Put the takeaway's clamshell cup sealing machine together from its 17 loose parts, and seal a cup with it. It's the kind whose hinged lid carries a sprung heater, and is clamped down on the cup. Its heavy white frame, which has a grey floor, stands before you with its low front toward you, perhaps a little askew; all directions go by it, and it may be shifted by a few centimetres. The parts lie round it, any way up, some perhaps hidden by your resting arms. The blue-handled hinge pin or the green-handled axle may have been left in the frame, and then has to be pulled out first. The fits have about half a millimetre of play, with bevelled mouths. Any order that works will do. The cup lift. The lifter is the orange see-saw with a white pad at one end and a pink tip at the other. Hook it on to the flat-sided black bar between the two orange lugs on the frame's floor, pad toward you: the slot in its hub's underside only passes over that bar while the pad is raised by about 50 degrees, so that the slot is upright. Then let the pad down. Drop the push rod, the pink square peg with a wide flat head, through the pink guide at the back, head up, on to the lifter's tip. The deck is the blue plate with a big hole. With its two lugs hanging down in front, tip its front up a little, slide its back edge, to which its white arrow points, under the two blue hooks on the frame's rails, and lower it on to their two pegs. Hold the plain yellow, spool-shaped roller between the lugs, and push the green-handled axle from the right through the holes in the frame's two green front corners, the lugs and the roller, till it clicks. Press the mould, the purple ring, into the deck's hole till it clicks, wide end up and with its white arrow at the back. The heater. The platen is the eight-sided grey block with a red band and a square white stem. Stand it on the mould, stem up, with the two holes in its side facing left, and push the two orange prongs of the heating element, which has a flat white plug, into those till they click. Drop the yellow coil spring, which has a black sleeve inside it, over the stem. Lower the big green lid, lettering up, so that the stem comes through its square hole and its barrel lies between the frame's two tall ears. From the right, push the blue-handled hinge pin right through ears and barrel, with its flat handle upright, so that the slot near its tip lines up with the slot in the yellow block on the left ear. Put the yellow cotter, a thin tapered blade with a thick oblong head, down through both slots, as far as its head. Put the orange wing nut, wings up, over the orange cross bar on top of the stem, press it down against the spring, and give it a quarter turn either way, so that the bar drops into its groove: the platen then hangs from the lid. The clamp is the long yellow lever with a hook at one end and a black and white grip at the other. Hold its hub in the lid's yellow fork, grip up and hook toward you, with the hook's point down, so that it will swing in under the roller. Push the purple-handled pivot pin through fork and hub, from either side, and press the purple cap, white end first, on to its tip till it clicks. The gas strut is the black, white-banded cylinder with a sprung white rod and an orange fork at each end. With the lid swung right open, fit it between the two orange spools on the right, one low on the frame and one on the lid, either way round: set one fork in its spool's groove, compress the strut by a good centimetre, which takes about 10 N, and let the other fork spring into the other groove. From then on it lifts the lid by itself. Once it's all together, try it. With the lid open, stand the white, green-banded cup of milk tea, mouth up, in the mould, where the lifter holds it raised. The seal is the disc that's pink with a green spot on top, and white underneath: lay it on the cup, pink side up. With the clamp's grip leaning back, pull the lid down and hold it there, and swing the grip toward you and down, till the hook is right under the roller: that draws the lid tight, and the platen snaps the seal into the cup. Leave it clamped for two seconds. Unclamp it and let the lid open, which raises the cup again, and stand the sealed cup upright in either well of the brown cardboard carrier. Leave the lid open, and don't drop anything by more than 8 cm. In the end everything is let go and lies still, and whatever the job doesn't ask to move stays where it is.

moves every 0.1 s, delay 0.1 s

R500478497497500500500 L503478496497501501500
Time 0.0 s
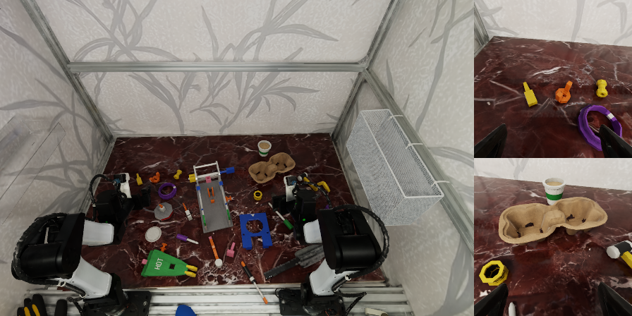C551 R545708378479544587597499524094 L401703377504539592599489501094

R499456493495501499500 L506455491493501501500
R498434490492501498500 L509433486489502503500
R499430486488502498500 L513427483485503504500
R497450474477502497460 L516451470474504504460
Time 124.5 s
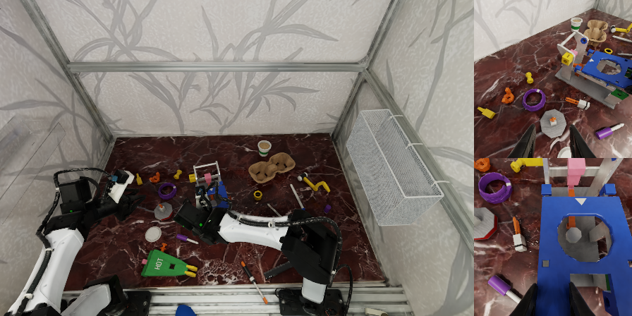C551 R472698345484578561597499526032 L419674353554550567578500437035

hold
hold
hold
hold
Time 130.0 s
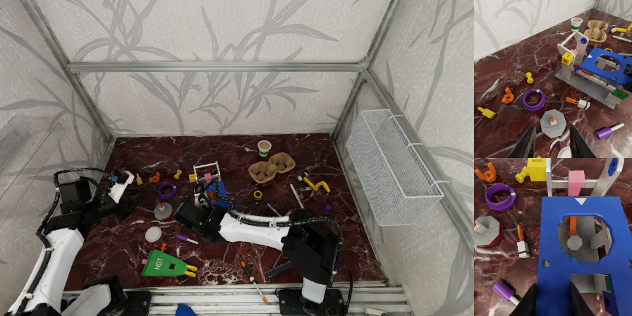C551 R471695347483575564597500526033 L419674353554550567578500437035

R504503494497500498490
R502504496
R501506498
R502506499
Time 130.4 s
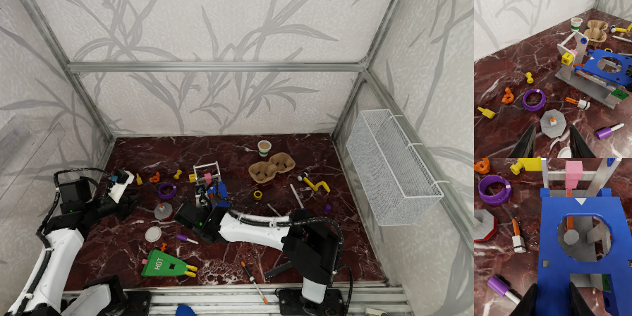C551 R472697346485577562597498526033 L419674353554550567578500437035

R502505499
R502505499
R502505498
R502505498
R502505499
R502505499
R501504499
R500502499
hold
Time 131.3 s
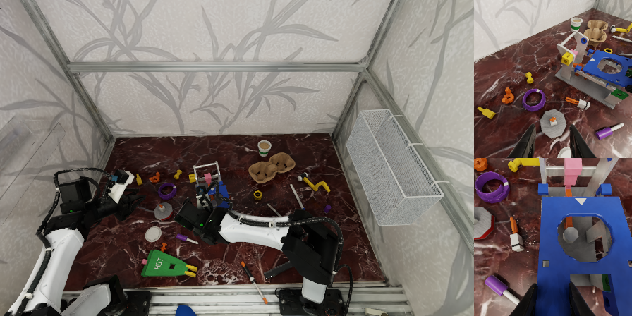C551 R473698346485578561597498525033 L419674353554550567578500437035

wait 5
R497499500
R495498499499500501490
R495498499
R495498499
R495498499
R495498499
R495498499
R495498499
R495498499
R497499499
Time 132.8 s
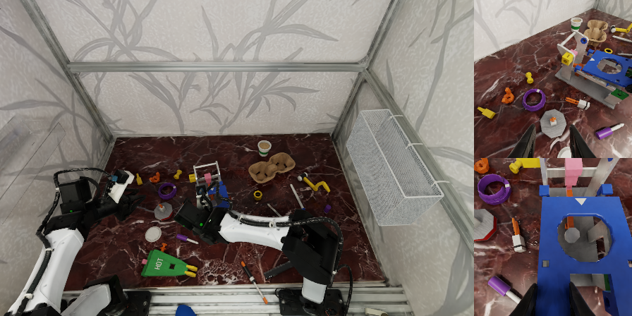C551 R472697346484578561597501524033 L419674353554550567578500437035

hold
R502503499
R503503500
R502501500
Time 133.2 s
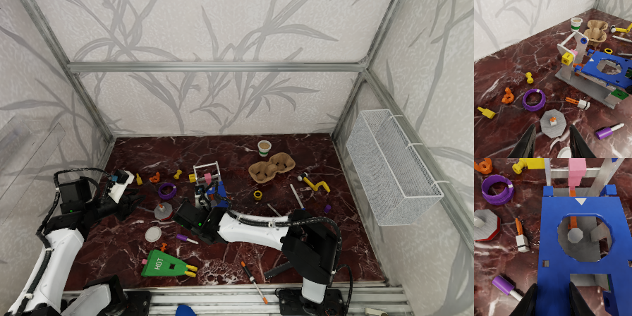C551 R471697345484578561597501525033 L419674353554550567578500437035

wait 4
R500502501
R500505501
R500506501
R499508502
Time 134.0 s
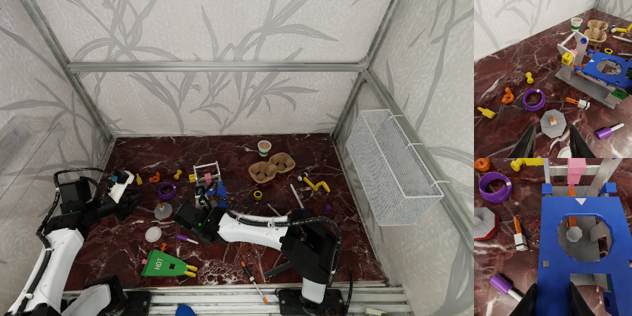C551 R472697345485578560597500525033 L419674353554550567578500437035

R499509504502499500490
R498508507
R498507509503500501490
R498507509502500502490
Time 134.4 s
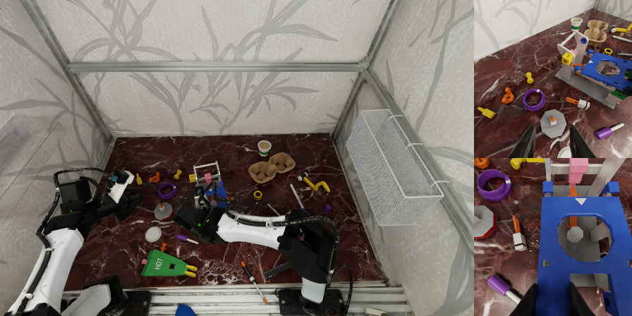C551 R471699345485578561597498526033 L419674353554550567578500437035

R497506510503500503490
R496507511503500503490
R496507509503500503490
R497509508505500504490
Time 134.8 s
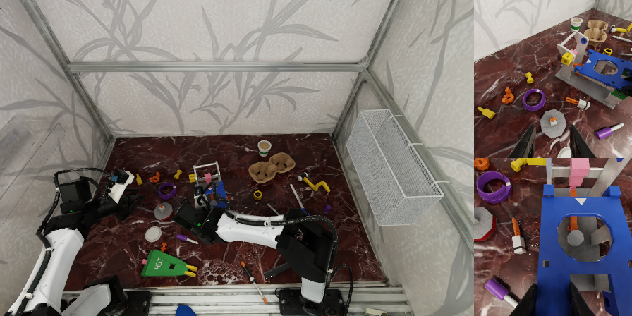C551 R471699347485577562596497526033 L419674353554550567578500437035

R497512507508500504490
R500500500500500500490
R500500500500500500490
hold
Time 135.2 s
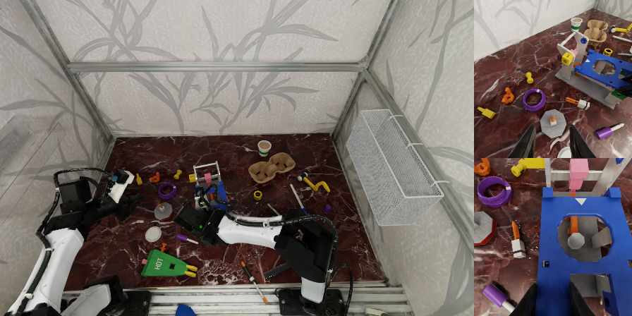C551 R471700348484575564597499526033 L419674353554550567578500437035

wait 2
R503499497499500500490
R504497493497500500490
R504493492497500500490
R504489491496500500490
R504489492497500500490
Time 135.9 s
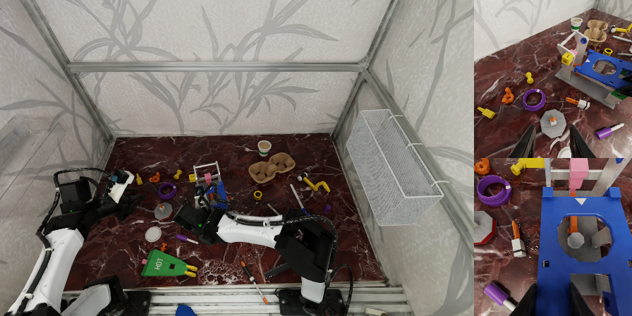C551 R471700347484576563597498526033 L419674353554550567578500437035

R504490493
R503491495
R503492495
R503492496
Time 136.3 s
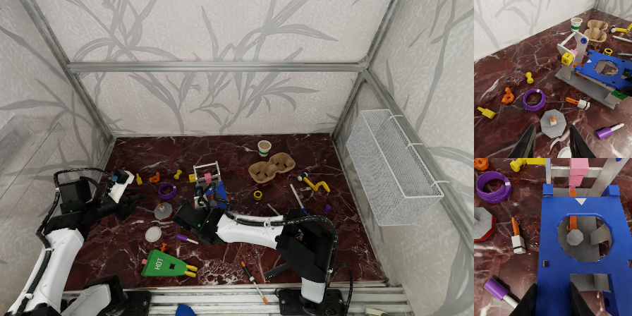C551 R471699346485577562596497526033 L419674353554550567578500437035

R503492496
R502492497
R501495499
R500498500
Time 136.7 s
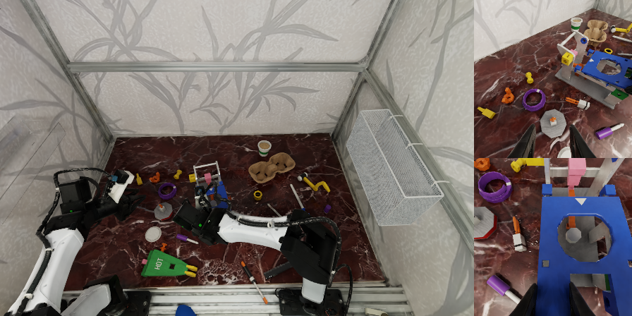C551 R472698345485577561597498526033 L419674353554550567578500437035

hold
hold
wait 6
R498500501
R497499501500500501490
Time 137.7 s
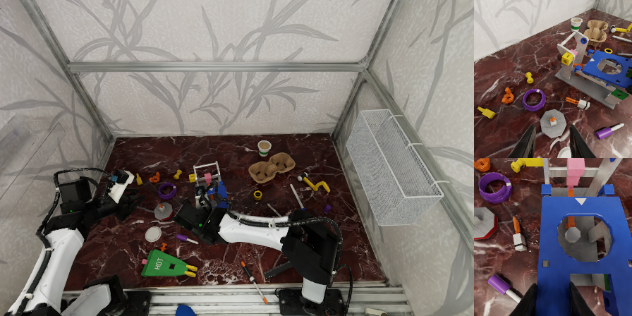C551 R472697345485577561597499526033 L419674353554550567578500437035

R498499501
R498500501
R498502501
R498504501
R498506501
R499509501
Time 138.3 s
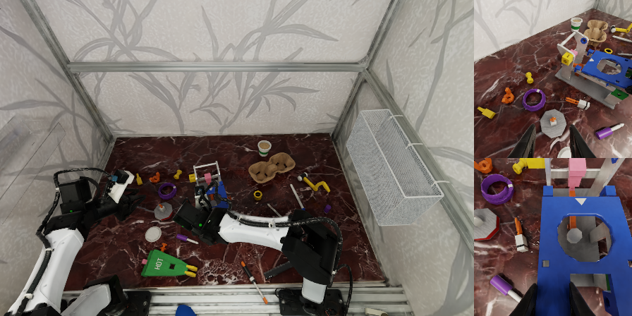C551 R471697345484577561597500526033 L419674353554550567578500437035

R500510500
R501510500
R502510499
R502510499
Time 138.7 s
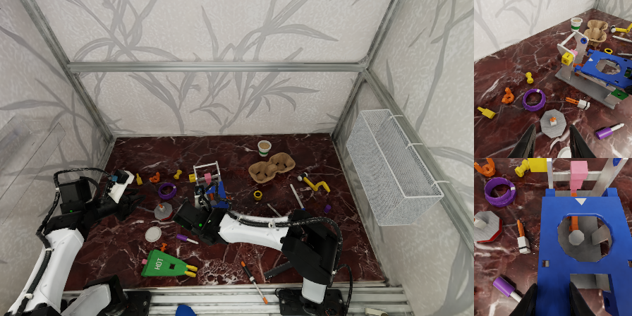C551 R471697346482576562597501526033 L419674353554550567578500437035

R503510499
R503510499
R503510499
R501508500
R501507500
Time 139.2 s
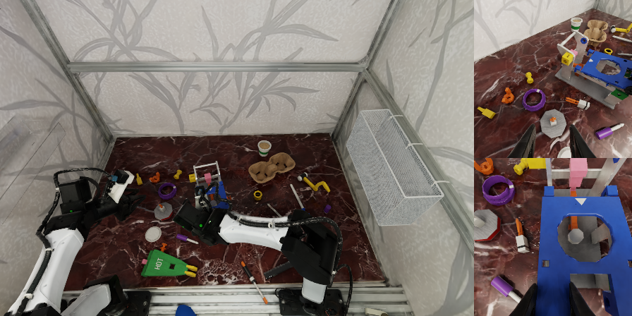C551 R471698345483577562597501526033 L419674353554550567578500437035

R500505500
R500504500
R500503500
hold
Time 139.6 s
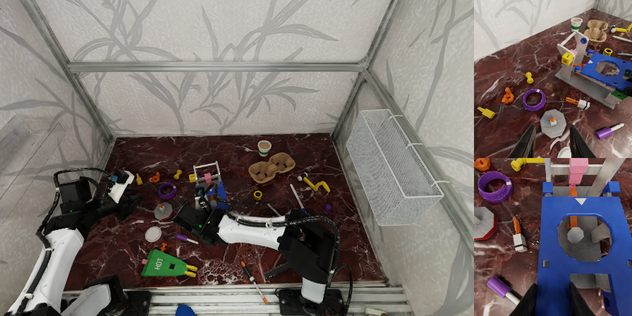C551 R471699345484577562597499526033 L419674353554550567578500437035

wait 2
R499500502
R498501504501499501490
R497502506
R496502507
R495502508502499501490
R495503508
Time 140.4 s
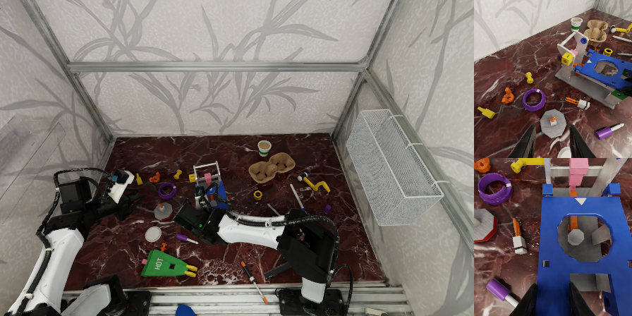C551 R471700347484577562597500526033 L419674353554550567578500437035

R496502506
R496501504
R497501502
R497501501
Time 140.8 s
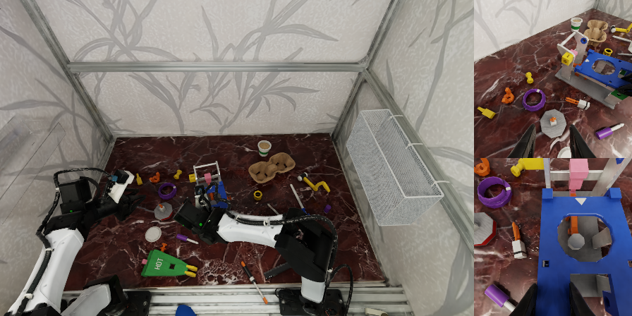C551 R471700348484576563597500525033 L419674353554550567578500437035

R497501501
R497501501
R497501501
R497501500
R498500499
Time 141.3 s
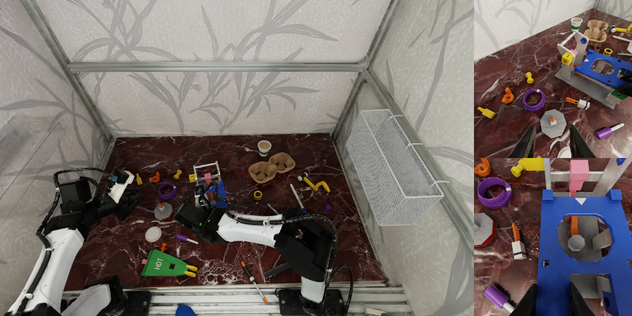C551 R470700349483575564597500526033 L419674353554550567578500437035

R498500499
R498500499
R498500499
R498500500
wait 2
R499502500502500501490
R499504500504500502490
R499506500505500502490
R500507501506500503490
R500507500506500503490
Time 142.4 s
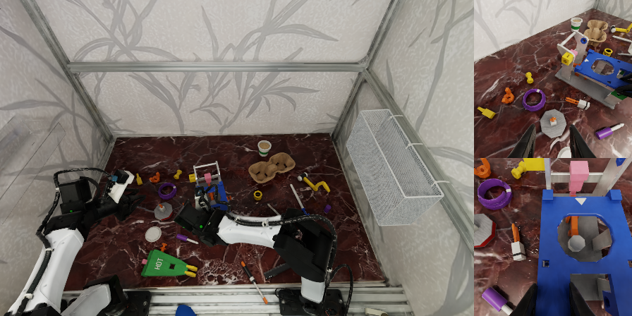C551 R470701349483573566597499526033 L419674353554550567578500437035

R500507500506500503490
R500505500504500502490
R500503500
R500502500
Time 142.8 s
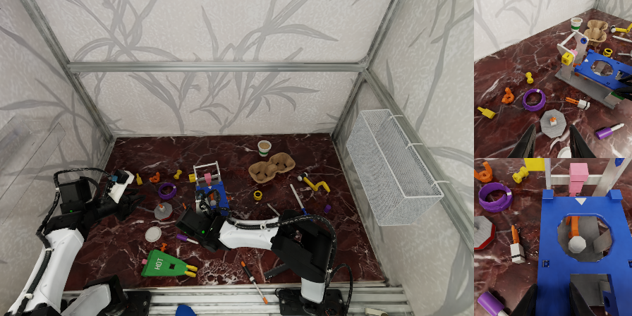C551 R470703349482569570597499526033 L419674353554550567578500437035

R500502500
R500502500
R500502499
R500502499
R500502500
R501501500501500501514 L502505507494497503500
R502500499501500501510 L503510513488494506500
R503498499501500500509 L505517525484491509512
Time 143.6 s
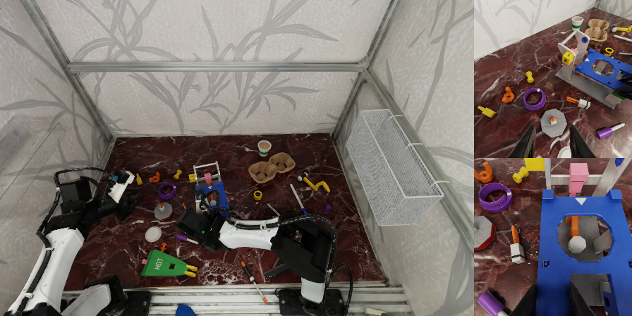C551 R470703349481569570597500526038 L420675353553553566578499438035

R508496499 L503520533483489510512
R509496500502502498500 L499519530486489509507
R510490497502502498500 L497520532488488509500
R511484494502502498500 L499519534490488509500
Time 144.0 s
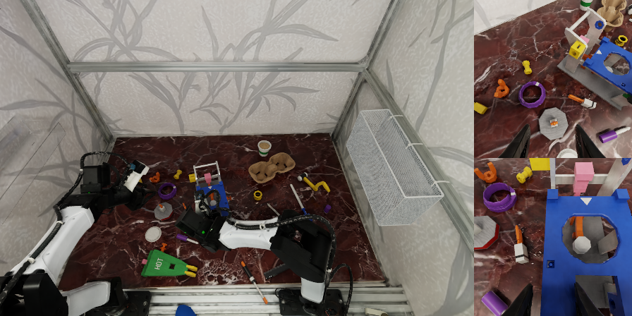C551 R469703348480569569596501527043 L423681361547566559580495441046

R512479492502502498500 L502519537490489509500
R512473490502502498500 L502520540491489509500
R512466491502503499500 L502519542491489508500
R512464492503503500500 L502518541492490508500
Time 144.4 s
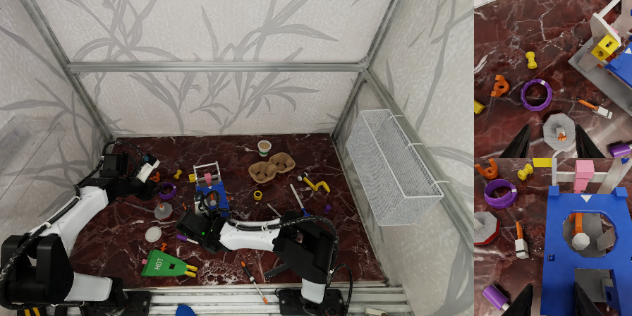C551 R470702346480570568596500528043 L425690372536578551586494449046

R524464497505500501500 L503519540491490508500
R537466499507496502500 L503521537490490509500
R547470501508494502500 L504523534489491509500
R549475505508493502500 L503525529487491509500
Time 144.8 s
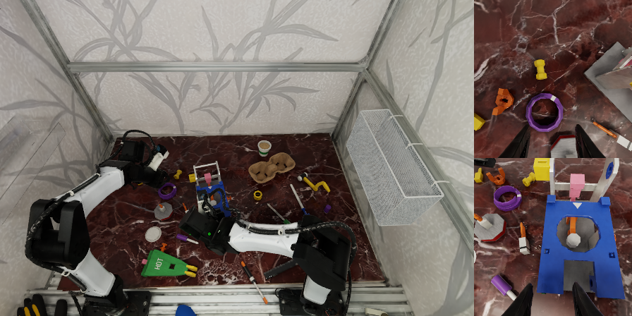C551 R473695344477569569595501531043 L427695384529583547589495454046

R546478508508492502500 L502526526486491509500
R545480508508491502500 L502526524485490510500
R531483505506493501500 L500520513489492508500
R529483504506492502500 L499520506488493508500
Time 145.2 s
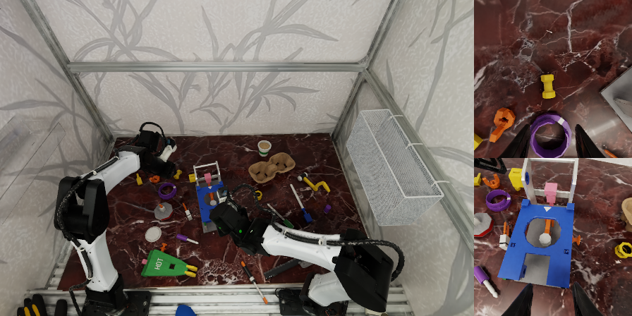C551 R490690347470565570592501539043 L430703397520590538592496461046

R532485505506492502500 L497521501486492509500
R543487504506491501500 L499523508485492509500
R532487503506494501500 L499521502488493508500
R528485501506492502500 L497516493490495506500
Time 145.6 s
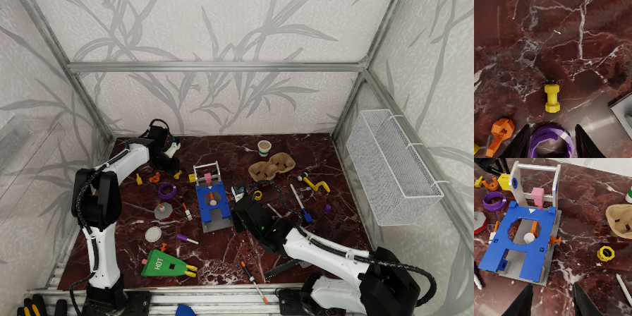C551 R502687349464561570590501544043 L431707402513594531594498467046

R530489501506490501500 L495509488493497505500
R542489503506491501500 L496504492495498504500
R530489500505492501500 L497503494497498504500
R525490497504489501500 L497503495497499504500
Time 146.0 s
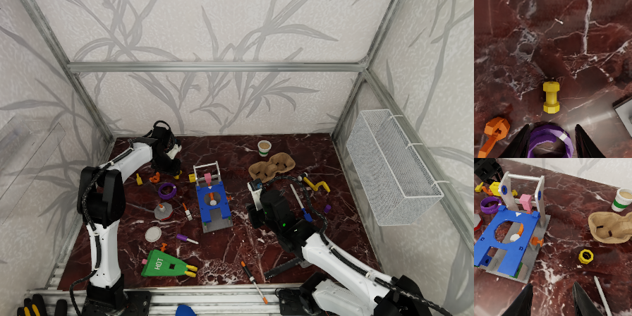C551 R512684352460558571588501548043 L430710400511596527595498469046

R527495495503488500500 L498503497498499503500
R539496496502489499500 L499503498
R526497492502490499500 L499503499
R521497490501487500500 L500503499
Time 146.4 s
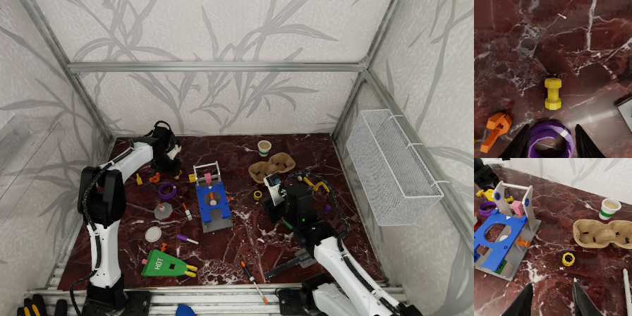C551 R525680356455552572585500553043 L430710399508596525595500470046

R520495490501486500500 L500502499
R528493493501489501500
R521490493502489501500
R506490491502489501500
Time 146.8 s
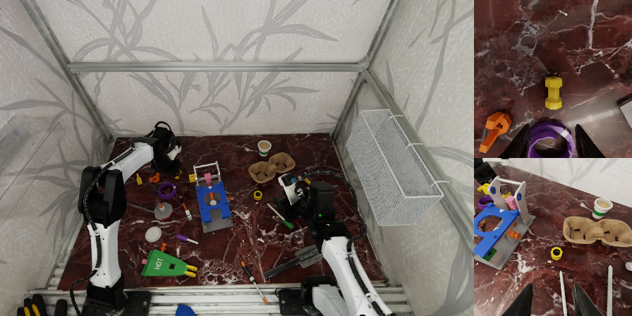C551 R534680356451552570582500557043 L430710399507597524595500470046

R503491491501491501500
R505491491500494501500
R509491493499496501500
R509492494
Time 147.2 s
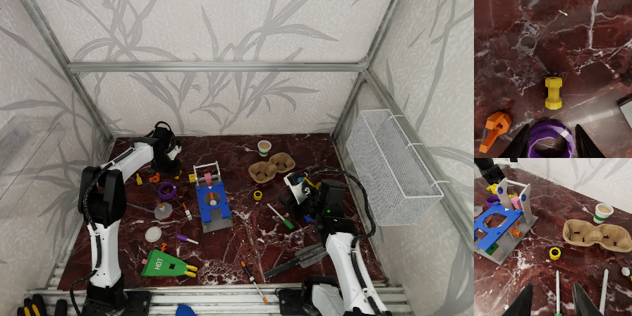C551 R539678356446550568577498564043 L430710399507597524595500470046

R506494493
R505495492
R505495492
R505494493
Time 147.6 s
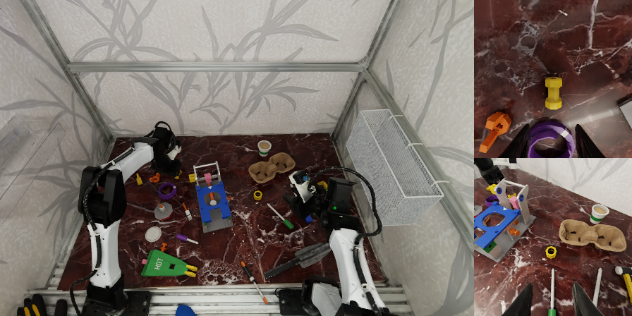C551 R542676357445550567576498565043 L430710399507597524595500470046

R503495493
R501496493
R499498492
R498498493
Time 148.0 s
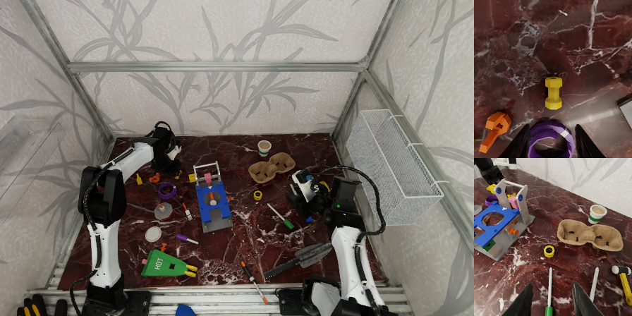C551 R544675357444549567576497565043 L430710399507597524595500470046

R498497493
R498497493
R498497493
R499497494
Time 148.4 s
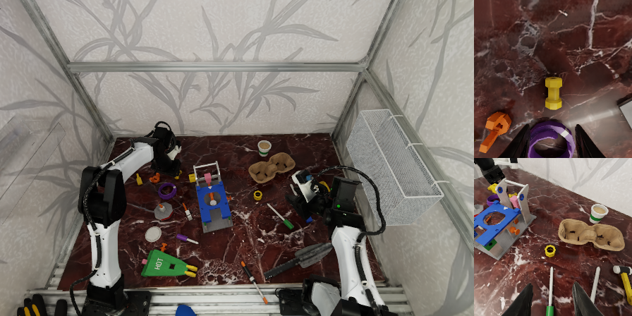C551 R544676356444550566576498565043 L430710399507597524595500470046

R499497496
R500498498
hold
hold
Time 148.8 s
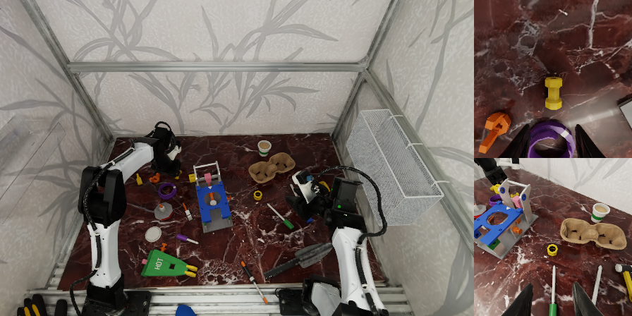C551 R543675355444550565575499566043 L430710399507597524595500470046

hold
hold
L501508503
L502515505
L502520506
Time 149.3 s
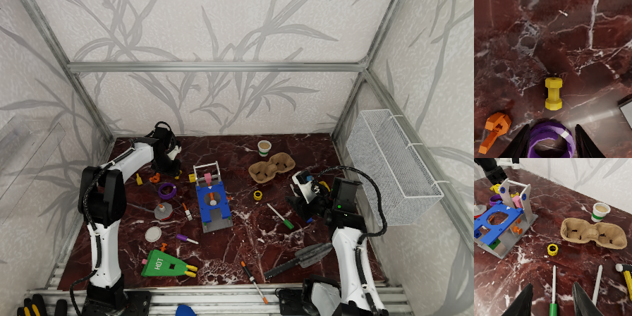C551 R543675355443550565576500566043 L430711399508597525595500470046

L502521504498501500500
L502520503
L502516503
L502513504
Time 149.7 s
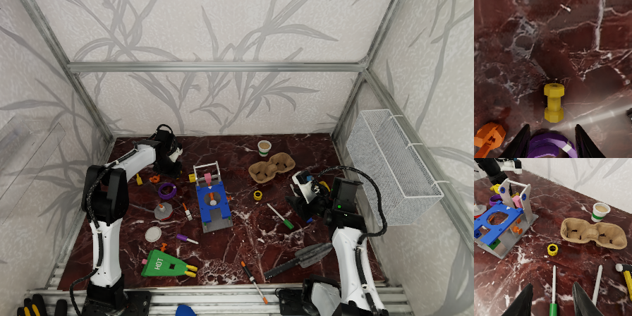C551 R543675355444550565576500566043 L430716400507597524595500470046

L502512504
L502513503
L502515502
L502515502
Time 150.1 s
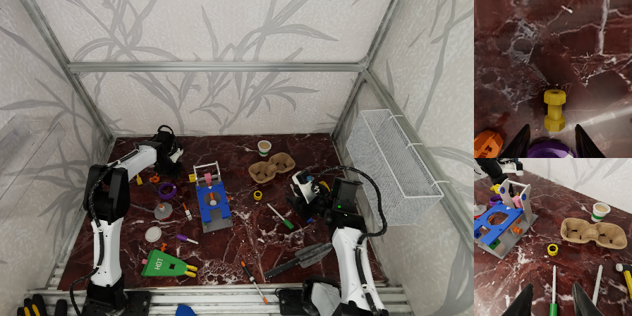C551 R543675355444550565576500565043 L430717401508597525595500470046

L502513501
L502510500
L502507500
L502506499
